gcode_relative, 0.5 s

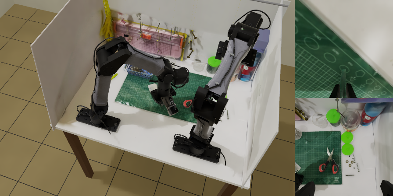R 271 -270 313, 48 1 -88, 0 -100 -1, 92. L 173 -25 23, 0 0 -100, -71 70 0, 11. Camera -547 -192 1083, 56 19 -81, 32 -95 0

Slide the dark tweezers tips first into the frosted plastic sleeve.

T2 G91 G1 X-1.4 Y-0.4 Z0.4 A-0.2 B0.4 C0.0 S23.3
